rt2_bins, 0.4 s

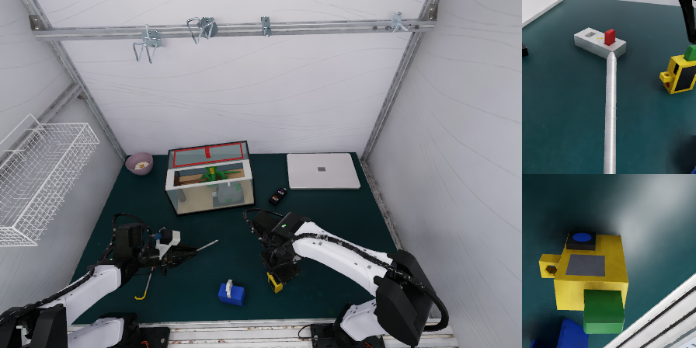R 139 -107 107, -10 14 -98, -83 -56 0, 31. L 213 145 124, 24 -93 -26, -97 -25 0, 16. Camera -129 -75 856, 67 0 -74, -2 -100 -2

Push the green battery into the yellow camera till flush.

0 127 128 129 119 123 127 192 128 128 128 128 128 128 255
